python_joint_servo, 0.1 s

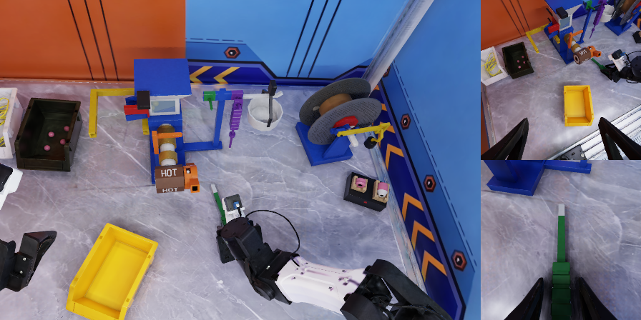R joints 42 90 29 16 18 19, 298 -111 18, 70 19 -69, 27 -96 0, 43. L joints -20 57 90 -79 4 4, 197 220 340, 62 -29 -73, -43 -91 0, 86. Camera 6 2 847, 50 -16 -85, -9 -99 14
right.servo_j([0.728, 1.579, 0.501, 0.276, 0.320, 0.327])
right.gripper.move(0.043)
left.servo_j([-0.349, 0.994, 1.575, -1.387, 0.066, 0.062])
left.gripper.move(0.086)

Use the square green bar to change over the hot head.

right.servo_j([0.739, 1.515, 0.506, 0.200, 0.327, 0.339])
left.servo_j([-0.462, 0.961, 1.499, -1.313, -0.041, -0.039])
left.gripper.move(0.045)
